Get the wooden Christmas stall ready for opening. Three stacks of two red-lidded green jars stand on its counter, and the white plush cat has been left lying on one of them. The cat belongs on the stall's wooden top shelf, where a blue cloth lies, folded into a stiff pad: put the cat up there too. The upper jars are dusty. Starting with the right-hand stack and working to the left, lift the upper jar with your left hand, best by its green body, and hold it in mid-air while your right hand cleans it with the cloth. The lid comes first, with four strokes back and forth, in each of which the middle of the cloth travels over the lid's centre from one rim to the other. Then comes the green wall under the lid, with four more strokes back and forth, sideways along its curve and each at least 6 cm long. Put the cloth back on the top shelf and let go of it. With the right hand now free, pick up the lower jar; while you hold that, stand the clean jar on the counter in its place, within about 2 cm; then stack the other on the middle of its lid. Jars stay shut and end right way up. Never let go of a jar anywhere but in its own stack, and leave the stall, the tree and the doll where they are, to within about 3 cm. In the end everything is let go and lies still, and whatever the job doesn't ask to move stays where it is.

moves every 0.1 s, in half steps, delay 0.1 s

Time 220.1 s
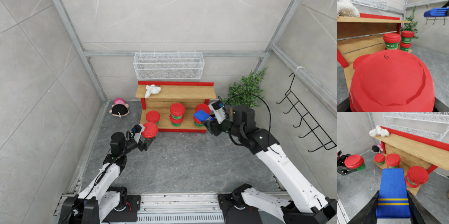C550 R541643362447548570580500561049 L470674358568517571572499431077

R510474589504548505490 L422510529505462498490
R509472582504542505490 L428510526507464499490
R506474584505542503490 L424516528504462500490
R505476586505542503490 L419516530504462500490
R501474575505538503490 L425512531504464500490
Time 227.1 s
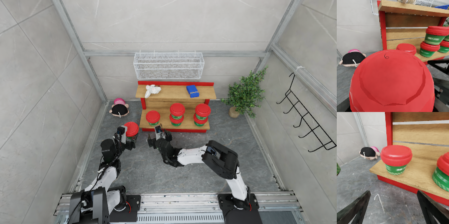C550 R478697373466526590593498536094 L444682365535518592593499464077

R504504513502508501500
R505504512503506499500
R506504510501506498500
R506506510501506498500
R505506507501506498500
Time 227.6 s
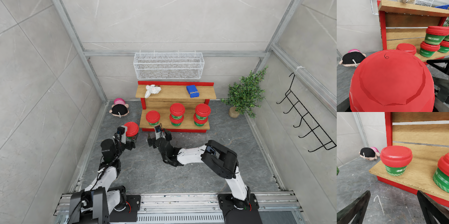C550 R478696374466525591593499536094 L444682365535518592593499464077

R505506507501506498500
R505506507501506498500
R505506507501506498500
R505508507501506498500
R507506508501506498500
R508506506
R506502505
R507502504
R505502503
R505502503
R505502503
R505502503
R505502503
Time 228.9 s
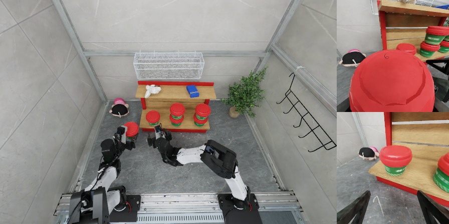C550 R478697375467525591594498535094 L444682365535518592593499464077

R505502503
R504502502
hold
hold
hold
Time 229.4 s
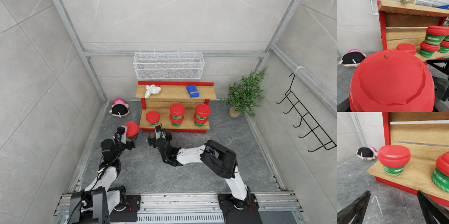C550 R479697375468525592594498533094 L444682365535518592593499464077

hold
R495504509498498499500
R489506517497496496500
R480508542497496496500
R475514561497494494500
R472518576495494493500
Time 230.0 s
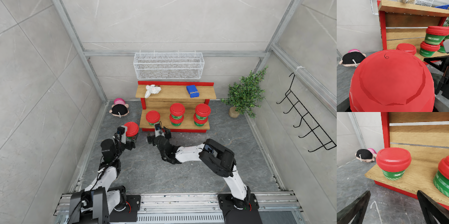C550 R476696381469523592595499532094 L444682365535518592593499464077

R473522578493494492500
R479522548493492492500
R480520539492492494500
R478518538494494495500
R474512536496494495500
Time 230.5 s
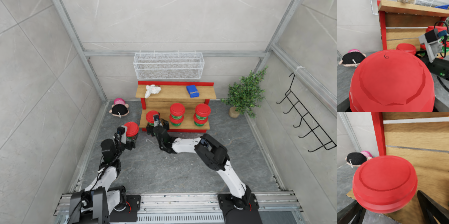C550 R474697396471524593595499531094 L444682365535518592593499464077

R480512526497494496500
R490514511496496495500
R495514504496496495500
R494514499496496495460
R495512497496496495460
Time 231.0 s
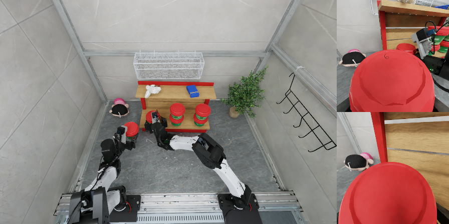C550 R472697400470523593595499531085 L444682365535518592593499464077

R496512498495496497460
R496510495496496498460
R496510495496496498460
R496510495496496498490
R495500497
R495488497499496502490
R497458494503498506490
R497428489506498510490
R496420487508498511490
R504398471511500517490
R512376455513504523490
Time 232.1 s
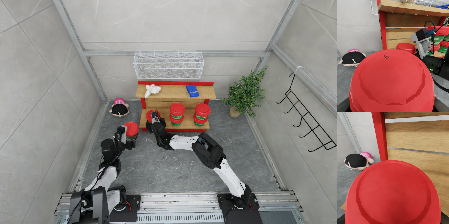C550 R472697399470524592595499531076 L444682365535518592593499464077

R512374455514504525490
R514372439516504526490 L502492505504498502490
R521372430516504529490 L505484512506496501490
R529376432516506531490 L506480514508494502490
R534376430515506528490 L516472529511490501490
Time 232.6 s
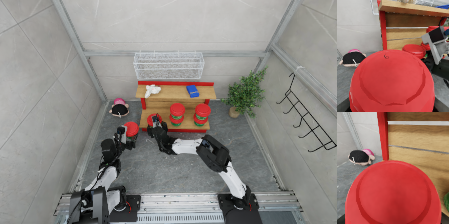C550 R476695387471527592595495532076 L444682366535518592594500465077

R539376430511504526490 L525466542513486500490
R540382437510504523490 L524468544514484498490
R545380444509504521490 L532476546511486497490
R551384450507504517490 L543482547509488496490
R559394452504504513490 L555488547506490497490
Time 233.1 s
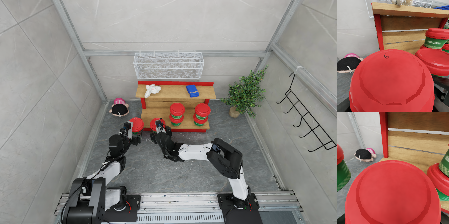C550 R483688376470528591594494533076 L453681373533516593594501466077

R561394453504504513490 L561490548506494497490
R558392454506502514490 L560490549506496497490
R553398455506502514490 L551490549506496497490
R541406465508502515490 L547490556505496498490
R530416473507502517490 L546492563505496498490
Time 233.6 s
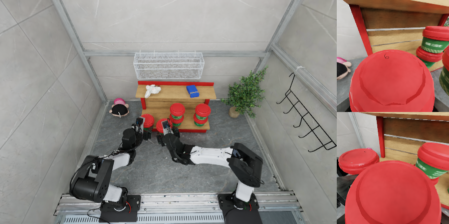C550 R492680369470530591594492533076 L466683382537517591593501462077

R521430482507502517490 L534492552504496497490
R516440486507502517490 L525496551504494497490
R513442489509502518490 L518498548506494497490
R509440491509502518490 L516500547506494497490
R507434490509502521490 L513506536505494498490
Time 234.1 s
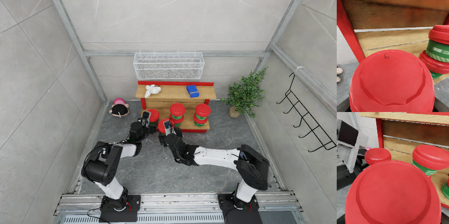C550 R494679367471532590594490534076 L473685394537518591592501462077

R506432492509502521490 L508508524504496497490
R506430492511502522490 L504508518506496497490
R506430492511502522490 L503504515506496497490
R506430492511502522490 L500502509504496497490
R506430492511502522490 L497500505504494497490
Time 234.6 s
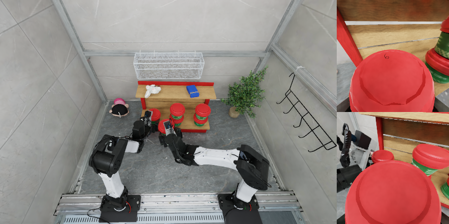C550 R494679367471532590594490534076 L474690397537519591592501462077

R506430492511502522490 L495498504504494497490
R504434493509502521490 L494504503501494498490
R502446496509502518490 L494510503
R500470500504502513490 L495506502
R499488502503502508490 L497504501
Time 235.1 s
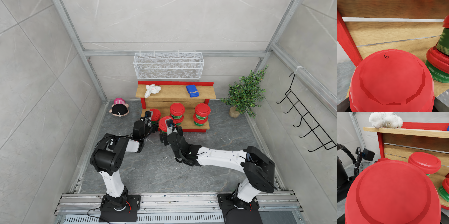C550 R495671366469526591594496533076 L474691398537519591592501462077

R499494502 L496498500
R499494502 L496496500
R499494502 L496496500
R499496502 L497496501
R499496502 L497498501
L497498501
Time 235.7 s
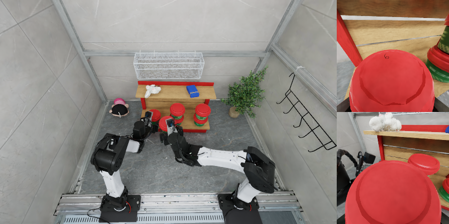C550 R495670366469525592594497533076 L474691398537519591592501462077

L496498500
L496496500
L496496500
L498496499
L498496499
L497496501
L496496500
L496496500
L496496500
L497496501
L497496501
L498496499
L497496501
L496496500
L496496500
L497496501
L498496499
L494504495501494498490
L489512492501492498490
L488530489498490499490
L488550485493490501490
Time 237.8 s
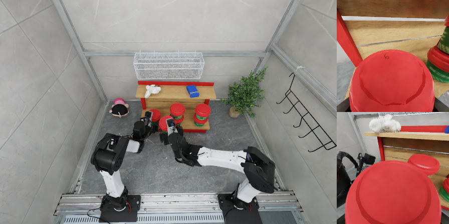C550 R495670366469525592594498533076 L474691398537518591593501463077

L489570478483492502490
L488576476479492505490
L487568477479494505519
L487570477478494507519
L488564476479494505517
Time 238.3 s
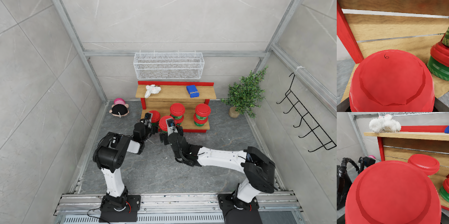C550 R495670366469525592594498533076 L473694398536518592593500464094

L489564474478494507500
L482554461479494505500
L472546449482494504500
L463538424482496504500
L460526407485496503500
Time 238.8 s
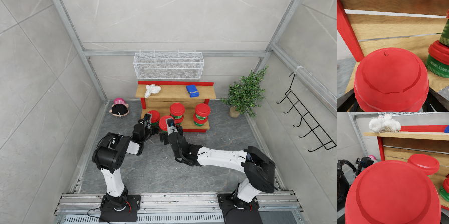C550 R495670366469525592594498533076 L472694395536518592593500464094

L462526417485496503500
R489504512499500497490 L466540414479502505500
R479506527 L466554410472506506500
R472506533497498496490 L465566407469508508500
R454500546 L458558408468510506500
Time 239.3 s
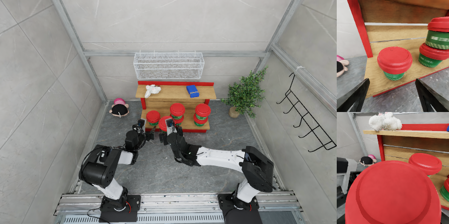C550 R493672368470526592595497532076 L465688380536515592593500464094

R440492554497496496490 L452554414466512505500
R437488551497494496490 L454556420464512504500
R438494549498492495490 L458548429467512503500
R445500546497492494490 L460550434468510501500
R442502551497492492490 L452546437470508500500
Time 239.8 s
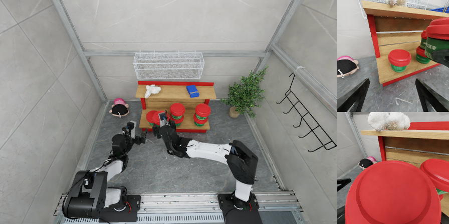C550 R485671377470526592595498532076 L454680372538513592592500461094

R456502538497494492490 L470558446469508499500
R458502546498492495490 L474554459475502500500
R462500552498492495490 L475548471478498500500
R461498557500494496490 L471538478482494500500
R468498553500494496490 L477540483483494498500
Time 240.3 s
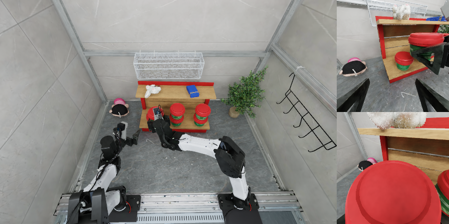C550 R477672388470526592595498532076 L444673367536510593593503464094

R471498543499494497490 L494550486480498499500
R472496537501494498490 L501554489479500498500
R473494531501494498490 L501554489479498498500
R478494520501494498490 L498554490479498498500
R482496518501494498490 L498554490479498498500
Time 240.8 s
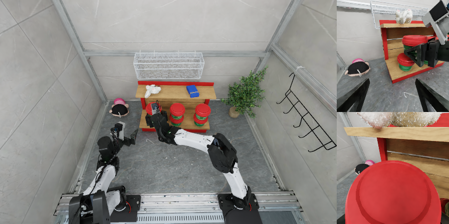C550 R474673396470526592595498531076 L443672367536509593593504464094

R483498516503494499490 L498554490479498498500
R481498519504496502490 L498554490479498498500
R482496518504496502490 L498554490479498498500
R483494511504496502490 L500552491479498496500
R485490503 L500546491481498497500
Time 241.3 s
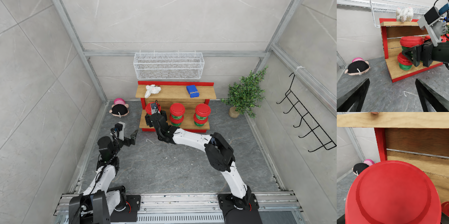C550 R473677397471527592595497531076 L443674367536512593593503464094

R486484502504496502490 L500540491486498497500
R485484503504496502490 L500534491488498498500
R487484504504496502490 L499532493489498499500
R488484505 L499528493489498499500
R488484505504496502490 L499528493489498499500
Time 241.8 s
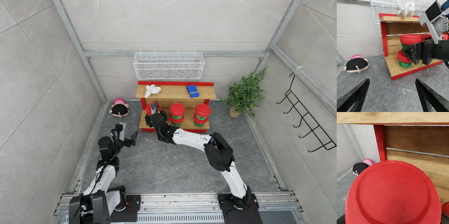C550 R473677397471527592595498531076 L443676367536514592593501464094

R487484504504496502490 L499528493490498497500
R487484504504496502490 L501526494492498498500
R487484504504496502490 L501524494492498498500
R487484504504496502490 L500524496492498498500
R487484504504496502490 L498522495492498498500
R489486503 L500522496492498498500
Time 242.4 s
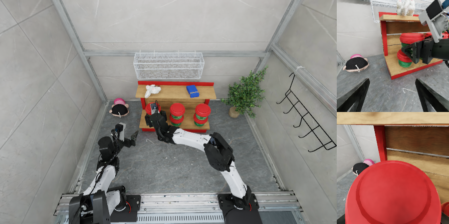C550 R473676398471527592595498531076 L443676366536514592593501464094

R492490503 L500524496492498498500
R496494500 L500524496492498498500
R496496500 L500522496492498498500
R496496500 L500522496492498498500
R496496500 L498522495492498498500
R496496500 L500524496492498498500
R496496500 L500522496492498498500
R497498501 L500522496492498498500
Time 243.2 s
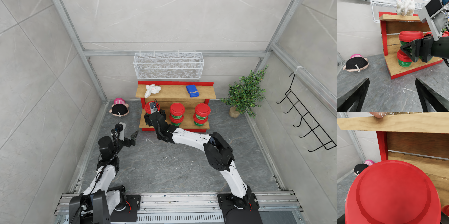C550 R472675398470526592595498532076 L443676366536514592593501464094

L500524496492498498500
L500524496492498498500
L500522496492498498500
L498522495492498498500
L500522496492498498500
L500522496492498498500
L500522496492498498500
R500508500 L500522496492498498500
R502518501 L500524496492498498500
R503534504497498496490 L500522496492498498500
R504550505495498493490 L500520496494500499500
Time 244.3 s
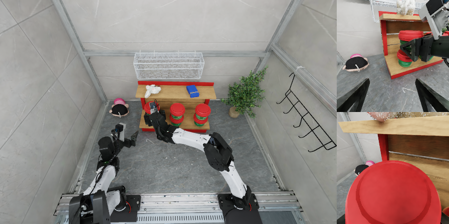C550 R471675398468524592594499533076 L443677366536515592593500464094

R507572499490498488490 L500514496
R513588496487500482490 L502514496
R514582494487500482520 L499514497
R515580492485500481520 L499514497
R515578492485500481518 L499512497
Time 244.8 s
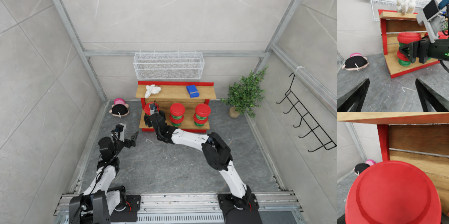C550 R471677399468524592594499534094 L443677366536516592593500464094

R516582490483500480500 L499512497
R518564473487502482500 L499512497
R520544458490502486500 L499512497
R532538433489504487500 L499512497
R543516414489506490500 L499512497
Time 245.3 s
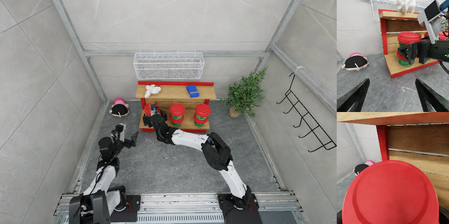C550 R472679398468524592594499533094 L443678366536516592593500464094

R539502421492506494500 L498508499
R542494423494506495500 L498504499
R551508423493506492500
R558528420490506488500
R555528420489506487500
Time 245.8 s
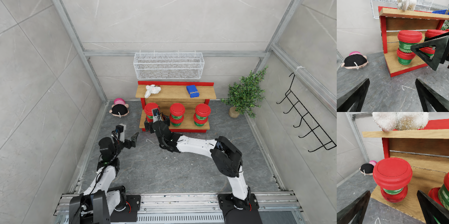C550 R476673384468521592595500532094 L443679366536517592593499464094

R551522428489504487500
R550522438490504486500
R548528446490506486500
R544540455489506483500
R538538452489502483500
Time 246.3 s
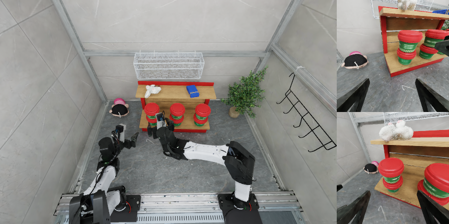C550 R481667373468519593595502532094 L443679366536517592593499464094

R538528448490498486500
R534530457490498486500
R529534470490500486500
R523550483489502483500
R521564486488502480500
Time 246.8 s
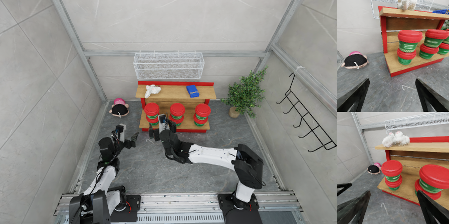C550 R483662368466517593594504533094 L443679366536517592593499464094

R521564486488502480500
R521564486488502480500
R521566486486502479500
R521566486486502479500
R521566486486502479500
R521566486486502479500
R521566486486502479500
R521566486487502477500
R521566486487502477500
R521566486487502477500
R521566486487502477500
R521566486487502477500
R518560487488502480500
